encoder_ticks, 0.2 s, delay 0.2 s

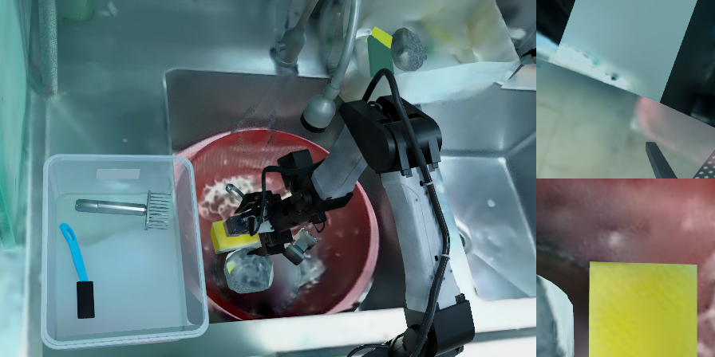R joints -8 157 62 15 -24 -89, 344 -287 80, 21 39 -90, 98 -15 16, 83. L joints 41 91 110 -90 18 37, 270 478 621, 44 -2 -90, 1 -100 3, 92. Camera 75 193 1175, 28 -45 -85, -46 -84 29
1960,3840,2750,2220,1774,1037,83,2511,3082,3294,1028,2250,2469,92

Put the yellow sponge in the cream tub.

1959,3841,2759,2213,1774,1037,84,2511,3082,3294,1028,2250,2469,92
